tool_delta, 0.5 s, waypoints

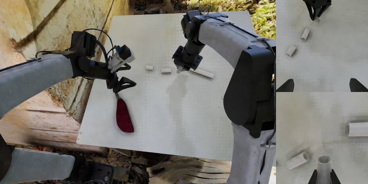R 147 497 390, -9 98 18, 82 17 -54, 17. L -68 418 305, 77 60 20, 26 -1 -97, 80. Camera 550, -8 87 49, 100 9 0

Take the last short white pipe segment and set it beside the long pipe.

R522510521493509511483 L500500500500500500501
